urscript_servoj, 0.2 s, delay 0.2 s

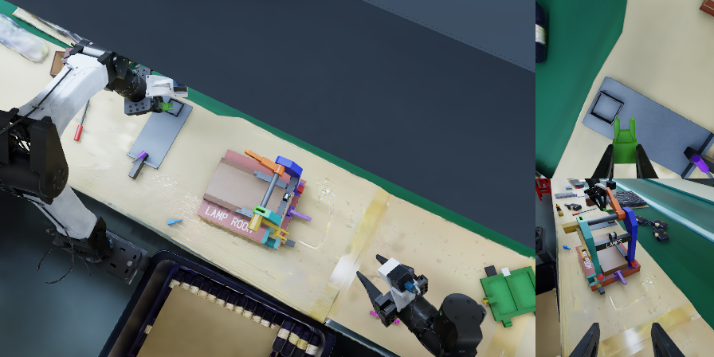R joints 27 49 34 -14 -34 -19, 210 -170 205, 38 83 -41, 91 -41 0, 47. L joints 12 102 75 -56 16 71, 352 412 85, 17 -24 -96, -86 -50 -3, 21. Camera 64 -26 1053, 24 12 -96, 45 -89 0
servoj([0.4745, 0.8582, 0.5851, -0.2521, -0.5970, -0.3234]) # right
rq_move(129) # right
servoj([0.2057, 1.7776, 1.3104, -0.9776, 0.2802, 1.2345]) # left
rq_move(198) # left

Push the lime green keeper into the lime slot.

rq_move(126) # right
servoj([-0.0702, 1.5299, 1.4627, -1.2395, 0.0230, 1.2528]) # left
rq_move(255) # left
